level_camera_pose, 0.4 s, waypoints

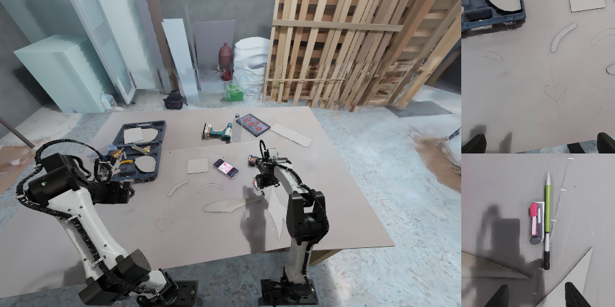R 169 779 498, -13 96 24, 93 3 37, 49. L -389 537 308, 0 88 48, 100 0 -1, 94. Camera 872, 0 74 68, 100 0 0
R542695375487596524593503537049 L403634327500588548600500499094

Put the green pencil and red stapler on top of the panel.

R542685377485593534592500538049
